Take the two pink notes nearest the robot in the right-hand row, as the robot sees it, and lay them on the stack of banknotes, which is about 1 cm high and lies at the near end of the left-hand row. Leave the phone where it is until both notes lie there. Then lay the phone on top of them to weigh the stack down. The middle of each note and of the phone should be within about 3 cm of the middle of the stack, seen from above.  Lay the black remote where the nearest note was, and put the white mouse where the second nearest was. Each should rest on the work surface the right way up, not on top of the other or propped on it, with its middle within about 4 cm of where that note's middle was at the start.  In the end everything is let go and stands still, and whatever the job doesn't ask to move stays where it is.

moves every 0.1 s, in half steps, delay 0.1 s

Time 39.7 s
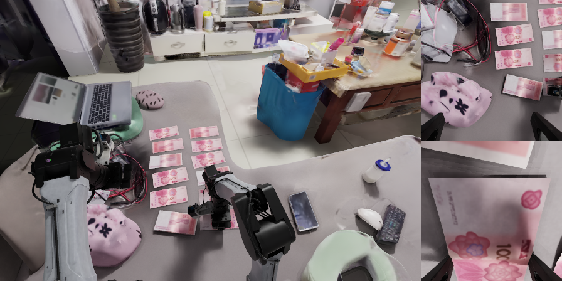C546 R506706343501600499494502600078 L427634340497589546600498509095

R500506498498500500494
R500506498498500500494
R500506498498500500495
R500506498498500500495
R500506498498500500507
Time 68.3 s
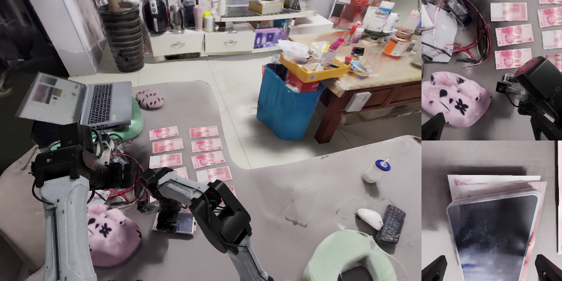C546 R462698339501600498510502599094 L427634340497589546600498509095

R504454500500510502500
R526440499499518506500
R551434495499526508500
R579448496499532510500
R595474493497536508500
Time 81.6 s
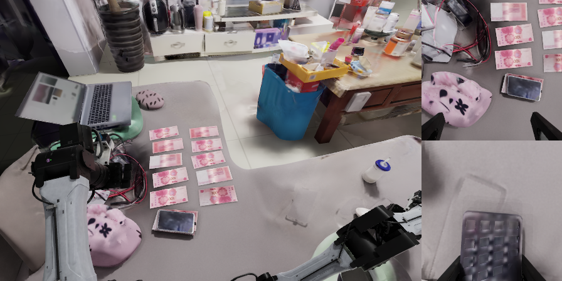C546 R659694337523587545576513436050 L427634340497589546600498509095

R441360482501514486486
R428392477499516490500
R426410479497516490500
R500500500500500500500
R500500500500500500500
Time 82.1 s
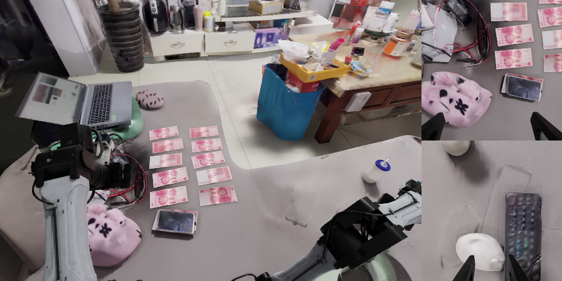C546 R643682338522588543574513434036 L427634340497589546600498509095

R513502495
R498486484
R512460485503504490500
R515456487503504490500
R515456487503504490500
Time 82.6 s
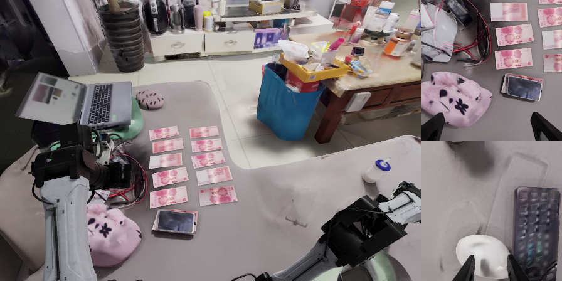C546 R643688339518589542574516435036 L427634340497589546600498509095

R512446485499490490505
R507436487495476491505
R501430488491462491508
R491446485486454495505
R480488480482452502507
R476514480477450508505
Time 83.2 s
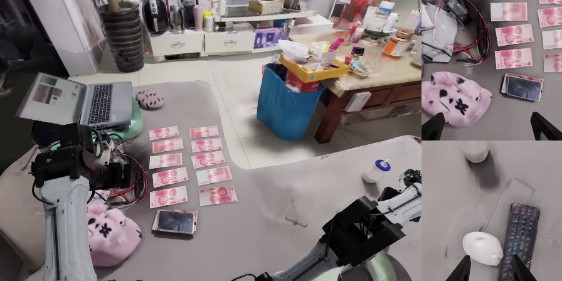C546 R645675339517589542587506450047 L427634340497589546600498509095

R476520480477450508507
R480514480478450504505
R478508480480448500507
R480506480478448498505
R482508480478448496507
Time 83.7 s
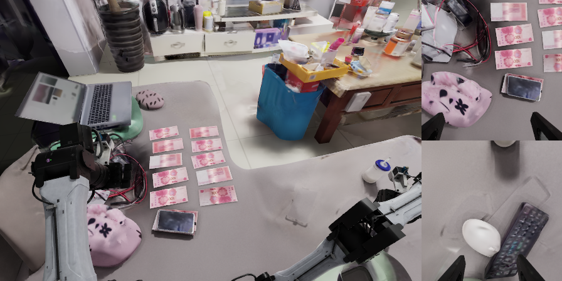C546 R644676338506593536597502478058 L427634340497589546600498509095

R482512480478448496505
R480514482478448496507
R480512482478448496505
R482512482480448494507
R482512482480448494505
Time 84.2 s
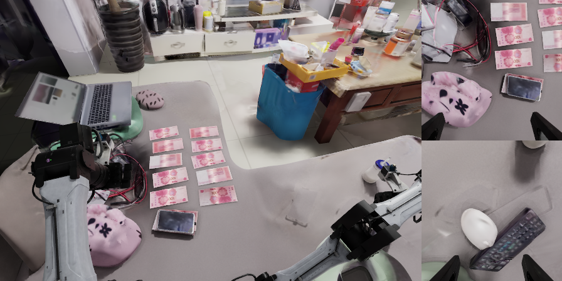C546 R643676337503596529599494508069 L427634340497589546600498509095

R482512482481448492507
R486512483483448490505
R486512483483448490507
R486508483485448488505
R493494485491462489500
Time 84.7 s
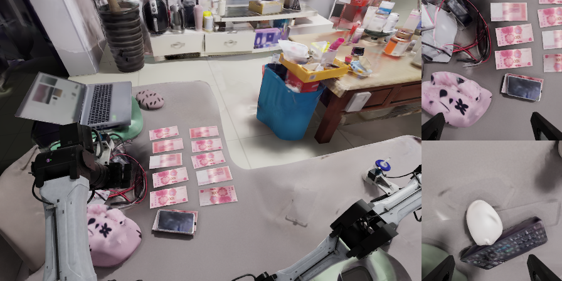C546 R641679336500598521592492538080 L427634340497589546600498509095

R495484487495476489500
R501470490497488490500
R499470490499494492500
R499470492499496492500
R499470492499498492500
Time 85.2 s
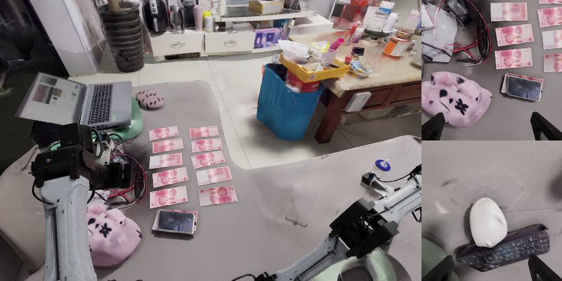C546 R641681336500598519588491547080 L427634340497589546600498509095

R499472492499498494500
R499482494
R496494496
R496502496
hold
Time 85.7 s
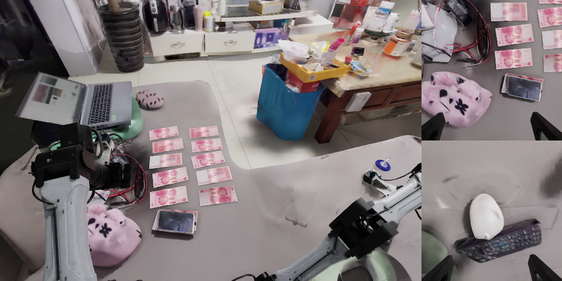C546 R641677335503598519587488548080 L427634340497589546600498509095

hold
hold
hold
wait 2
R497522506498494500500
R495544510494490499500
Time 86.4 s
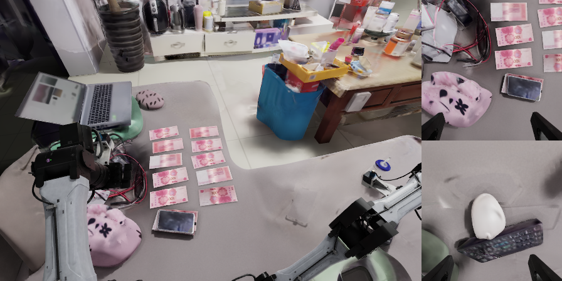C546 R640678334502598519587489549080 L427634340497589546600498509095

R497566514492486497500
R504566520495486491500
R512550521497488490500
R520538520501492488500
R524528516503496488500
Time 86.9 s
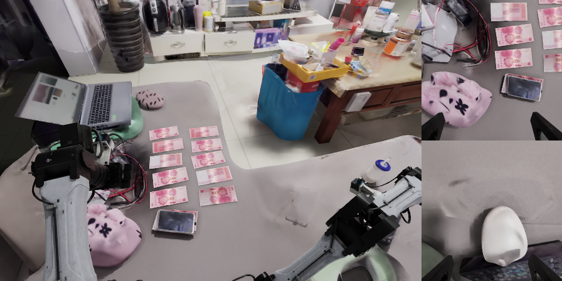C546 R638690336499599513583494555080 L427634340497589546600498509095

R517534512503498492500
R511532511503498494500
R511520509503500494500
R509514511503500494500
R509512511503500494500
